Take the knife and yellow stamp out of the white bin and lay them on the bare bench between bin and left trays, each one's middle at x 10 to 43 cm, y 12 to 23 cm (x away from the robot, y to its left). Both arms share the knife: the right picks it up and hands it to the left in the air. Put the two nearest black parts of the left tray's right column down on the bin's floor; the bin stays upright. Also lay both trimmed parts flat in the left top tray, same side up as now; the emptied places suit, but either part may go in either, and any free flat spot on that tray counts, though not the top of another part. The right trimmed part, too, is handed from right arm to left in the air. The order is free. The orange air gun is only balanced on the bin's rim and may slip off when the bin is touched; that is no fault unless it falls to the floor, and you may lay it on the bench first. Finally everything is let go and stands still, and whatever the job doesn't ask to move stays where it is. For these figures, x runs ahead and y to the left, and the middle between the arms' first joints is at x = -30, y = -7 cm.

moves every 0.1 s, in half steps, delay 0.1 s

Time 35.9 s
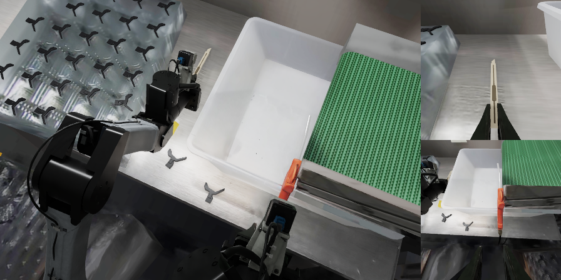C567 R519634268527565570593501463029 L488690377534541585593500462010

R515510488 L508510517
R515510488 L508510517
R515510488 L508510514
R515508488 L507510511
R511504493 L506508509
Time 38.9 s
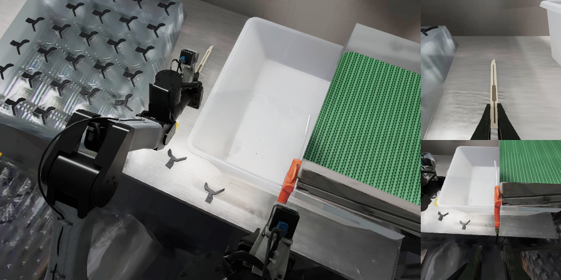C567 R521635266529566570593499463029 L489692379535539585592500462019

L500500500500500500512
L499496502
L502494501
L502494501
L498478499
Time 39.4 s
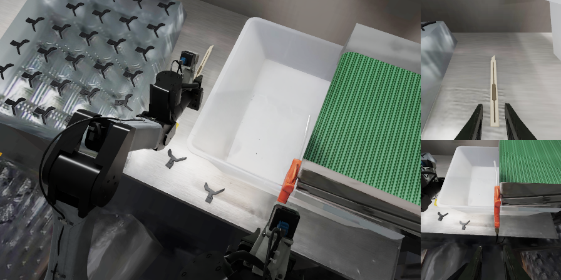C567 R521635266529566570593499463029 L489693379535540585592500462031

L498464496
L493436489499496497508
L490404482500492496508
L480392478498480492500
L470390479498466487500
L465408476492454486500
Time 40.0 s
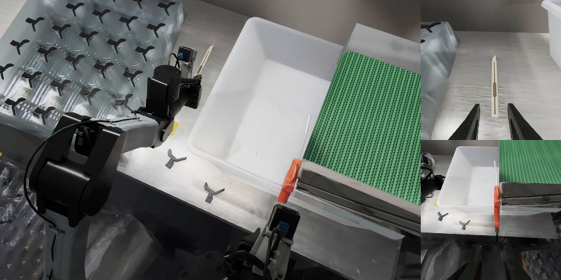C567 R521635266529566570593499463029 L486685376531546584594497467038

L464426471488448485500
L461432469489444484500
L458422474493442484500
L457412478496440483500
L460402485500438481500
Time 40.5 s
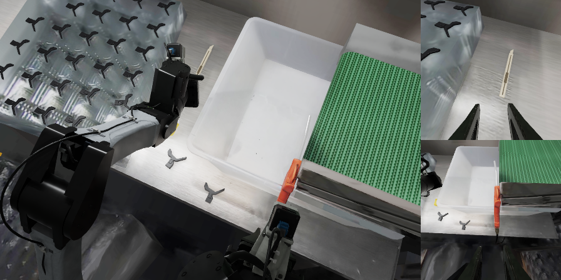C567 R521635266529566570593499463029 L480684368507562578600492498038

L463392491503438480500
L464388489505438480500
L464390489507438481500
L464394489507438481500
L461402490508438479500
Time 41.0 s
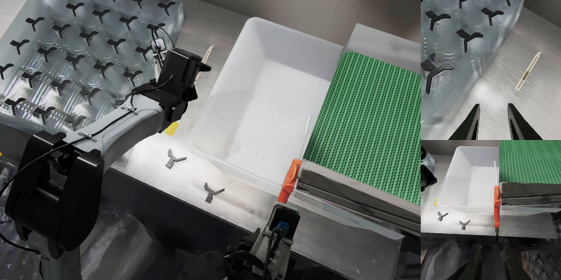C567 R521635266529566570593499463029 L474678363485572568595491530038

L459412491511438479500
L454432490509438478500
L449448492507438478500
L448460493505438480500
L440474494502438482500
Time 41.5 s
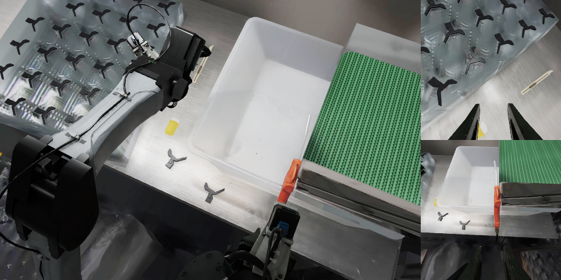C567 R521635266529566570593499463029 L467668359472578555578485561038

L439484493500438486500
L441484492500438486500
L446482492501440484500
L449484492502442482500
L450486490500442481500
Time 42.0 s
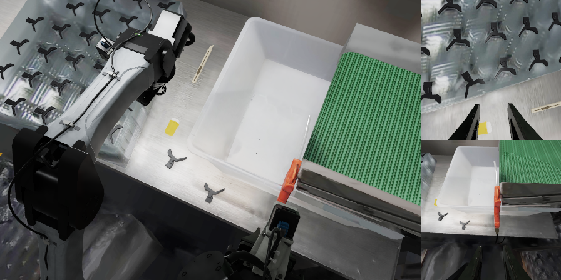C567 R521635266529566570593499463029 L455667355461586533546487588038

L451490488497442482500
L455506489492450486500
L457522490487456490500
L466542491487470494500
L476548492489482498500
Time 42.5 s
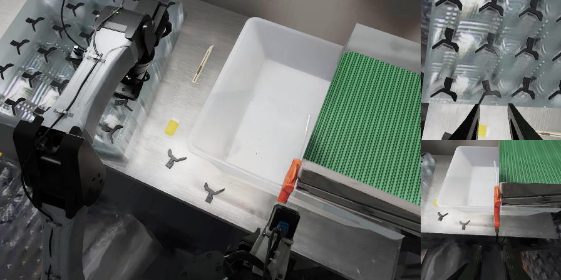C567 R521635266529566570593499463029 L447669352461591514519493598038

L484542492491490499500
L486536489489494503500
L484536488491496504500
L484530488492496505500
L486524489495498504500
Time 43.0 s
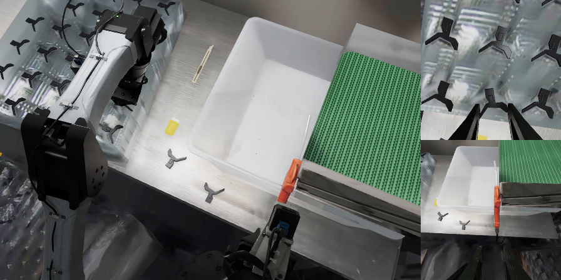C567 R521635266529566570593499463029 L445677351462592506514499599038

L485522490497498505500
L484522488495498504500
L484520488497498505500
L485518490497498505500
L486514489497498505500
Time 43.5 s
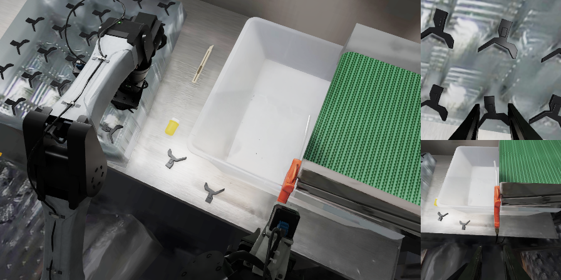C567 R521635266529566570593499463029 L444681351462592505514500599038

L486510489497498505500
L486510489497498505500
L486510489497498505500
L486510489497498505500
L486510489497498505500
L486510489497498505500
L486510489497498505500
L486510489497498505500
L486510489497498505494
L486510489497498505494
L486510489497498505488
L487510490497498505488
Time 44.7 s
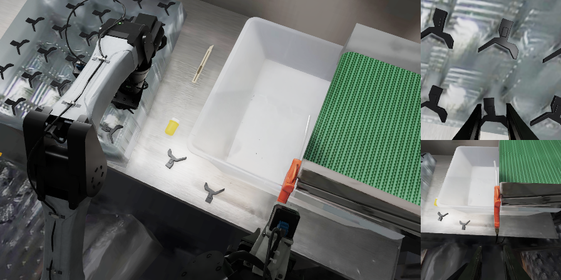C567 R521635266529566570593499463029 L444681351462592505514500599031

L487510490498498503488
L489510491498498503488
L490510489496498502489
L490510489496498502492
L490510489496498502492
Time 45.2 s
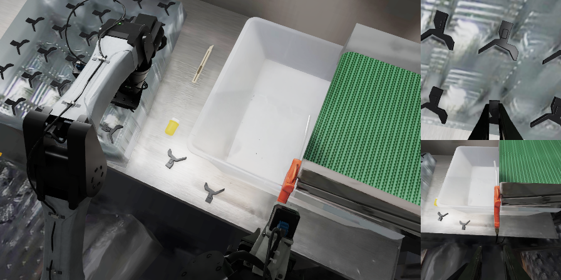C567 R521635266529566570593499463029 L444681351461592505514500599013

L490510489496498502495
L490510489496498502495
L490498489499498502504
L490484489
L497458489502502501500
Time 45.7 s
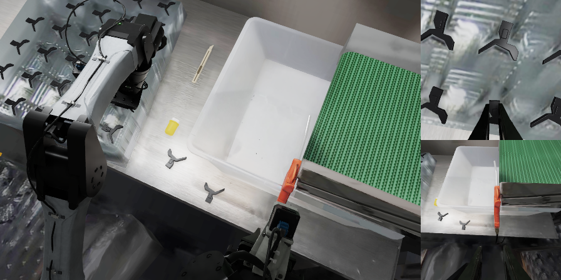C567 R521635266529566570593499463029 L444681351461592506514500599013

L504430493506504501500
L533418497509518501500
L555414506516530501500
L577422501516542501500
L587422500516548501500
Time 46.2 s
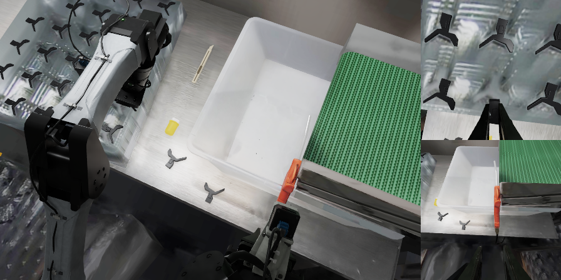C567 R521635266529566570593499463029 L451676350462592509524501597013

L562428499513538501500
L557436495512536503500
L562440499512540503500
L553440498513534501500
L561434496513538501500
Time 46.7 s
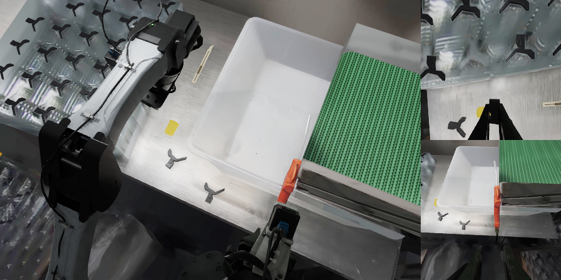C567 R521635266529566570593499463029 L464672350466592519546498589013

L565428498515540502500
L554432501516534501500
L564430502517538499500
L571430504517540499500
L557432503517534499500
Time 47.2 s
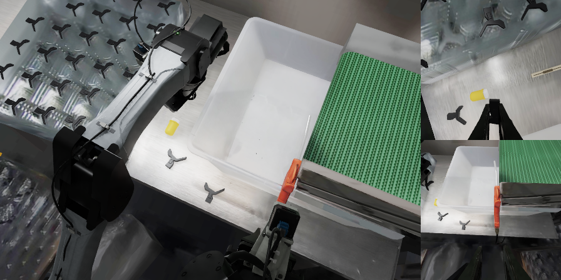C567 R521635266529566570593499463029 L478669349472592529566496575013

L567440502518538497500
L573448500517540499500
L557452495514534500500
L564454492513538501500
L569456496514540500500
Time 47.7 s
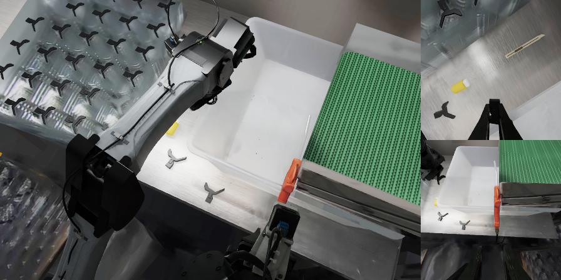C567 R521635266529566570593499463029 L493667351482590540581490557013

L555458494513534501500
L564460492512536503500
L571462495513540501500
L561464500512534500500
L568478497511538502500
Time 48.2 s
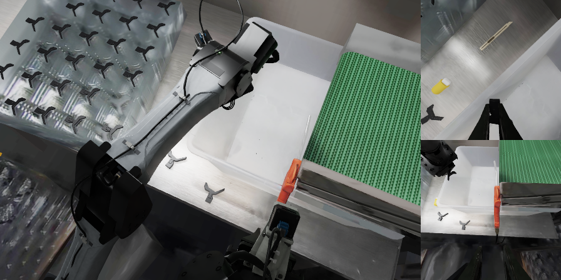C567 R521635266529566570593499463029 L506664350494587549592486536013

L574492499510544504500
L574522492504548509500
L567542483496552514500
L558558479491552518500
L552564481489552517500
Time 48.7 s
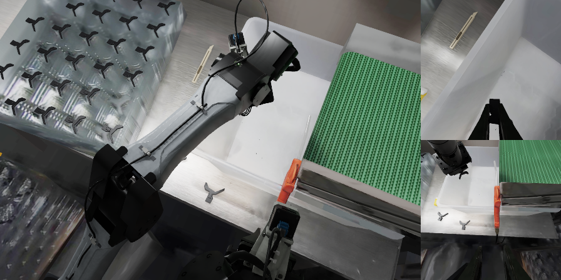C567 R521635266529566570593499463029 L519670349505588548599490509013

L549564481491552518500
L549560481492550516500
L540536485496538510500
L531532488499528506500
L524526491501520503500
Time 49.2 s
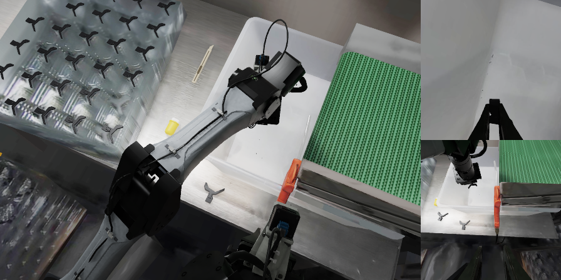C567 R521635266529566570593499463029 L526684345508592539599498484013

L517532492500516504500
L511542486497514508500
L507546481496512510500
L504538482497508508500
L502532485499506506500
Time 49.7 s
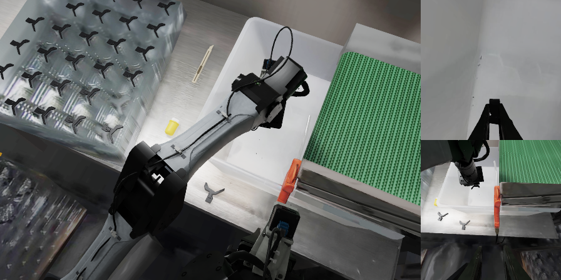C567 R521635266529566570593499463029 L529687346511592539597498478013

L501528487499504506500
L500528486499504506500
L500530486499504506500
L498534485499504506500
L500528486499504506500
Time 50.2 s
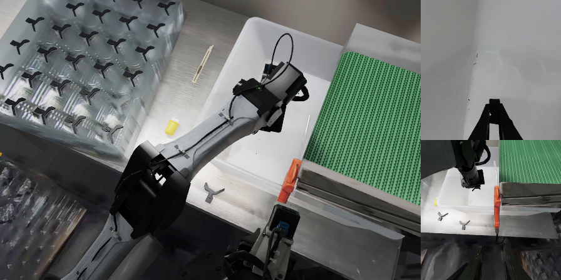C567 R521635266529566570593499463029 L529691345511592539597498476013

L497522486499502506500
L498516487
L498514487
L498514487
L497512489
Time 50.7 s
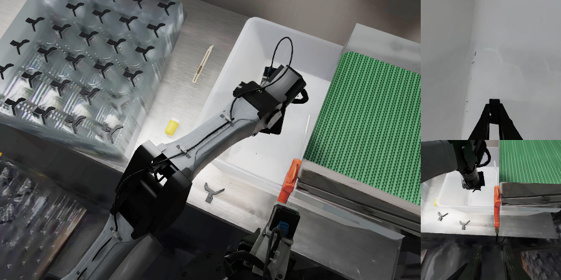C567 R521635266529566570593499463029 L529693345511592538597499476013

L497512489
L497512489
L497512489
L497512489
L497512489
L497512489
L498508492
L499506494
L497506493
L499506494
L499506494
L499504494
L498504496
L498504496
L498504496
L498504496
L498504496
L498504496
L498504496
L498504496
L498504496
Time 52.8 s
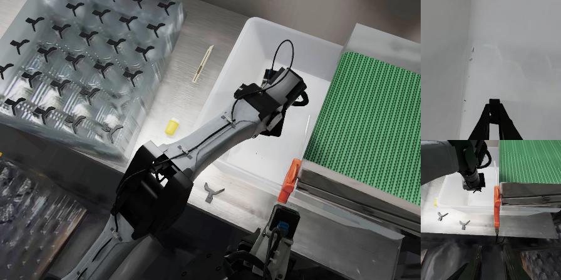C567 R521635266529566570593499463029 L529694343510592537597499476013

hold
hold
L496498502
L496498502
L497498501500500500521
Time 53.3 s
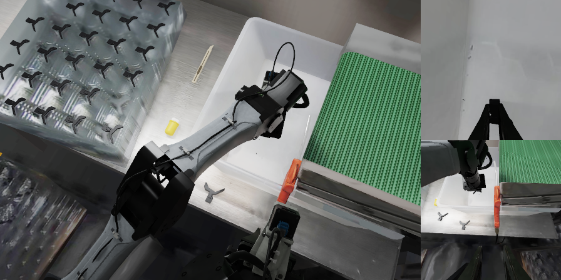C567 R521635266529566570593499463029 L529694343509592538597500475013

L497498501500500500521
L497498501500500500512
L496498500
L496498500
L496498500
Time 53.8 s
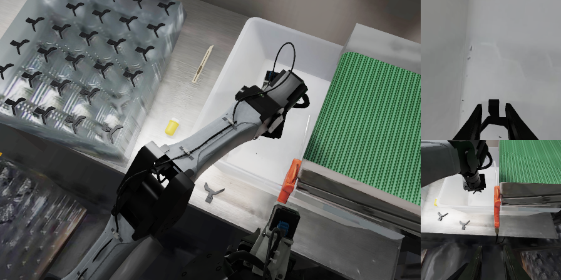C567 R521635266529566570593499463029 L530694343510592538597500475033

L496484502
L497470505501500498500
L495436511503496495506
L495400520507492493506
L481366526512480484500
L467346531516468477500
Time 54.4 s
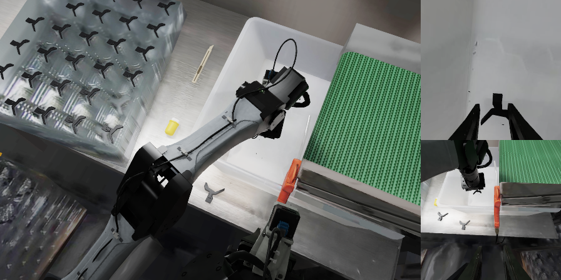C567 R521635266529566570593499463029 L528689343508593537597501476038

L437340522514454478500
L447358524514462481500
L437358522515456479500
L425392510510456485500
L411408503503454488500
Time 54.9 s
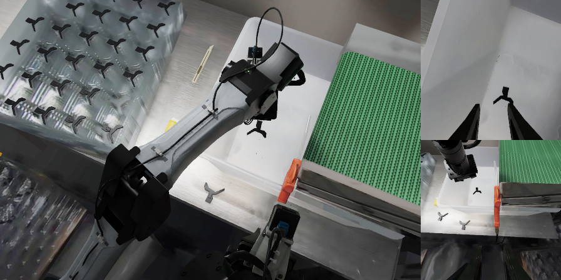C567 R521635266529566570593499463029 L519672344505591541600496497038

L408420504502458489500
L405434502501458491500
L402446495499460494500
L399450492498460496500
L401450493498460496500
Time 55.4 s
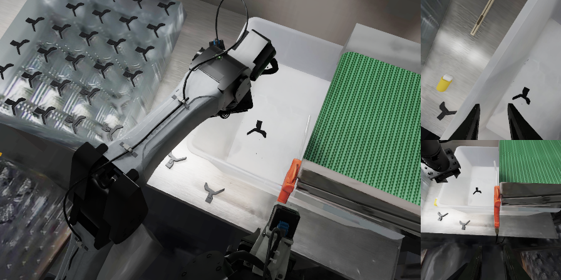C567 R521635266529566570593499463029 L502668342495593535598498521038

L398450493499458494500
L399452492500458496500
L398454491500458496500
L400456490500460496500
L401458488500460496500
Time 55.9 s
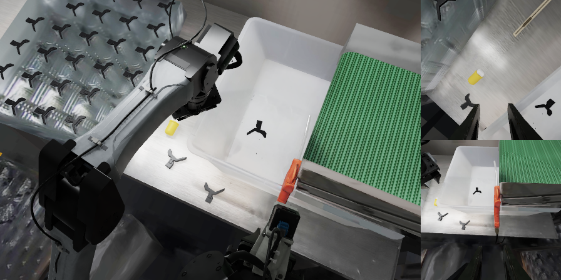C567 R521635266529566570593499463029 L485667341486595527591501541038

L428460491503470495500
L429462489506470494500
L421466486506468494500
L410466486507464493500
L428464495510470492500
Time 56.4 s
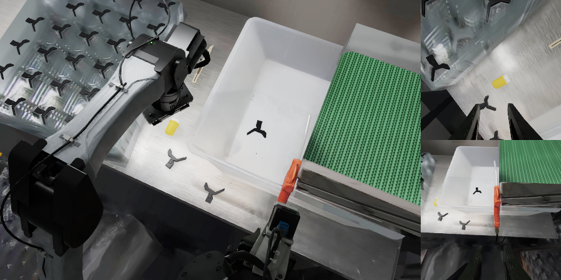C567 R521635266529566570593499463029 L467668337480596519581505559038

L429466493509468494500
L424470490509468494500
L414472487507464493500
L430468492509470494500
L434478492509472494500
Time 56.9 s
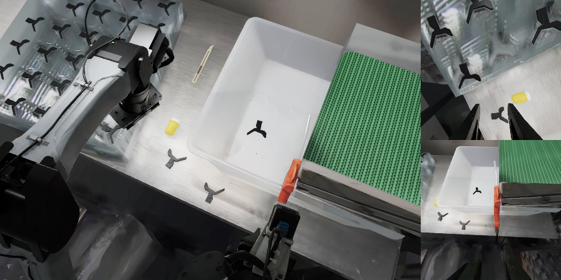C567 R521635266529566570593499463029 L453669336477596514569506572038

L432490488509472494500
L431498486508472495500
L438508490508478495500
L459512494509486494500
L474514493508490495500
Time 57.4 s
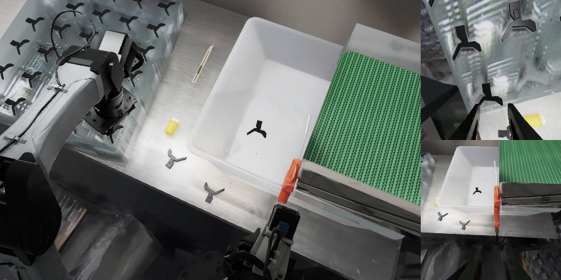C567 R521635266529566570593499463029 L440676334476596511558505581038

L481506493508492495500
L483498497508494495500
L487490499508494495500
L487486502508496495500
L488490500508496495500
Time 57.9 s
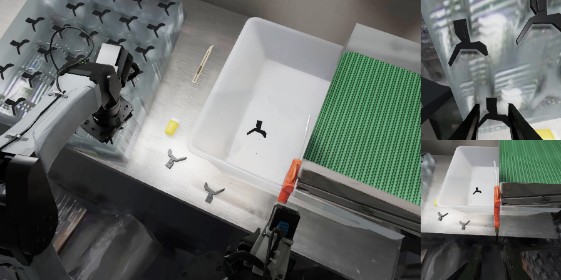C567 R521635266529566570593499463029 L438681333476596511557505582038

L489496498506496494500
L488502497505496496500
L489506495
L487508494
L488508493
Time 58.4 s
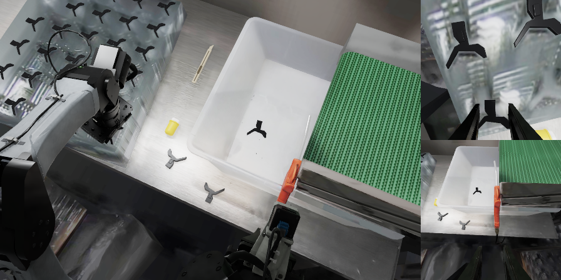C567 R521635266529566570593499463029 L438681334477596515557501582038

L488508493
L488508493
L488508493
L488508493
L488508493
L488508493
L488508493
L489508491497496498494
L488508493497496498494
L489508491497496498488
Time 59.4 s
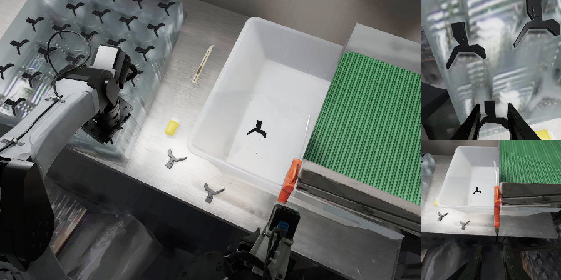C567 R521635266529566570593499463029 L438681334476596516557500583035

L489508491497496498488
L491508492495498497488
L492508490496498495488
L494508491496498495489
L494508491496496495492
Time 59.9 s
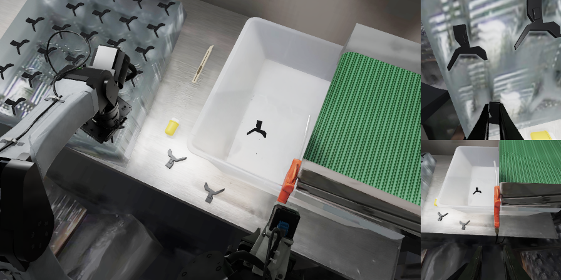C567 R521635266529566570593499463029 L437681334476596516557501582013

L494508491496496495492
L494508491496496495495
L494508491496496495495
L494494491496496495504
L494480491496496495500
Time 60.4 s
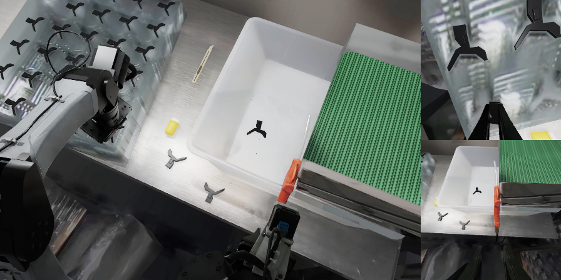C567 R521635266529566570593499463029 L437681334476596516557501582013

L504452493498500496500
L515424498500504496500
L544416516509514494500
L571418523513522494500
L580430515511528493500
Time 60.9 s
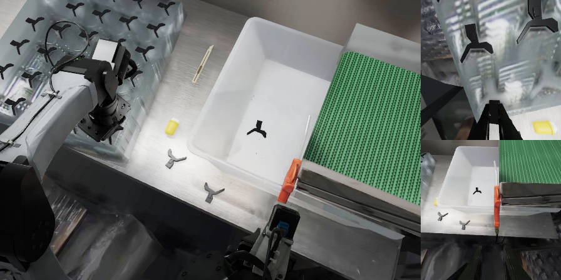C567 R521635266529566570593499463029 L441674331476596512561506579013

L584438512510528492500
L581442510509528494500
L587444512509530494500
L565458510506522494500
L563466509503522495500
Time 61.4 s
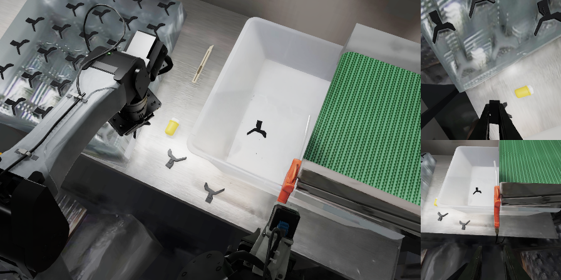C567 R521635266529566570593499463029 L459667332481596519576502565013

L568470507500526496500
L586466506503530495500
L567470506504524493500
L565474505504524493500
L571476507503526495500
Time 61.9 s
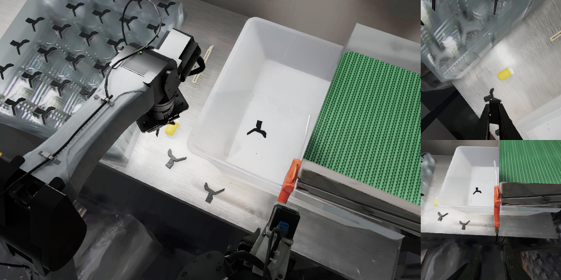C567 R521635266529566570593499463029 L471664332484596522586502552013

L588476506503530495500
L571480504503524495500
L566480503501524494500
L571482507503526495500
L587482507504530493500
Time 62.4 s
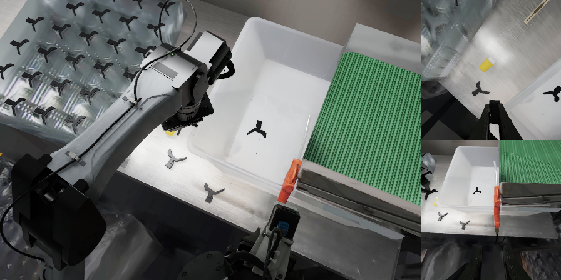C567 R521635266529566570593499463029 L486663332489596525593502536013

L570484501501524494500
L568486500501526494500
L573486503503528495500
L589486504503532495500
L567488499500524496500
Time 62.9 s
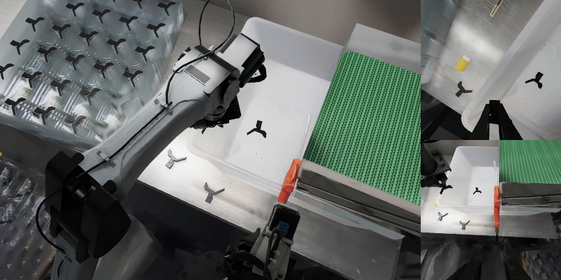C567 R521635266529566570593499463029 L501664332494596528599501517013

L557508495500526496500
L555522494500530496500
L558530494500532496500
L553556479494534501500
L544574475491534504500
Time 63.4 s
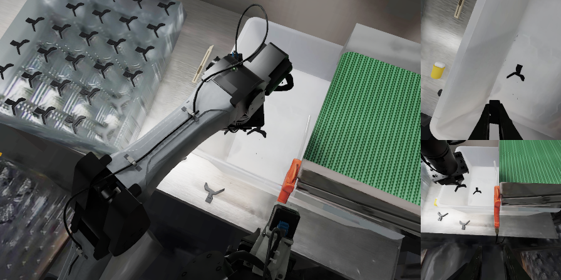C567 R521635266529566570593499463029 L512667332501595531600499501013

L539582475491536504500
L526558481492526502500
L519554481492522502500
L518548486496516500500
L517552484496514500500
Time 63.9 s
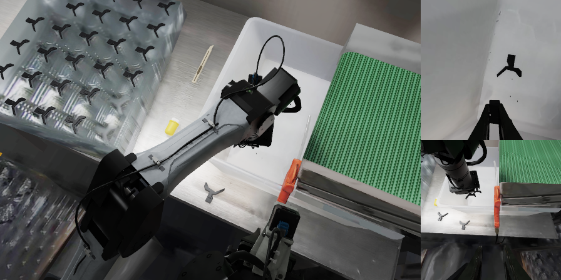C567 R521635266529566570593499463029 L519681329504596528599501483013

L515550483494512501500
L512542484494512501500
L509528489496508500500
L507522493497506498500
L506520494
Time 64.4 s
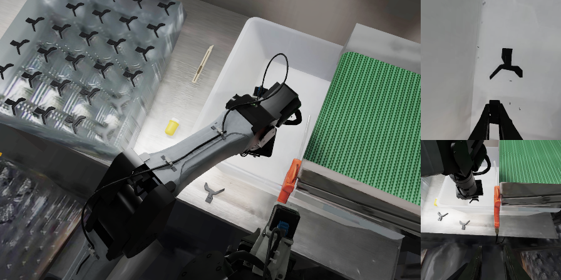C567 R521635266529566570593499463029 L521689327505596527597502476013

L505520492
L504520490
L505522492
L505522492
L504516493
